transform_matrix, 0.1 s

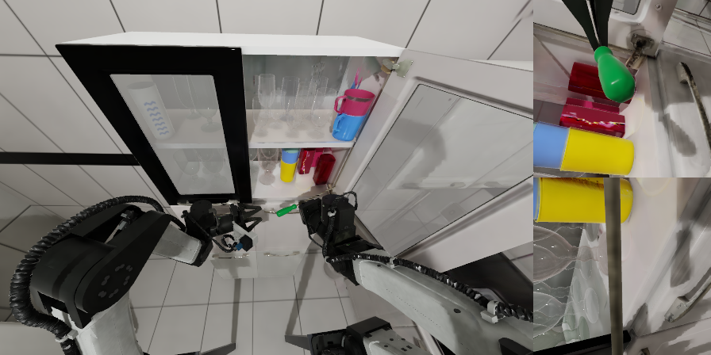R 358 -185 121, 87 15 -46, -41 -29 -87, 5. L 348 -32 97, 29 -95 -11, -32 1 -95, 43. Camera 54 -21 582, 69 -9 -72, -11 -99 2
right matrix: 0.266 -0.406 0.875 0.358 -0.945 -0.291 0.152 -0.185 0.193 -0.866 -0.460 0.121; gripper: 0.005
left matrix: -0.902 -0.322 0.288 0.348 -0.307 0.009 -0.952 -0.032 0.304 -0.947 -0.107 0.097; gripper: 0.043

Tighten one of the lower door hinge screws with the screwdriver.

right matrix: 0.185 -0.473 0.861 0.352 -0.983 -0.081 0.166 -0.186 -0.009 -0.877 -0.480 0.109; gripper: 0.000
left matrix: -0.966 -0.133 0.220 0.330 -0.222 -0.003 -0.975 -0.040 0.130 -0.991 -0.026 0.107; gripper: 0.042
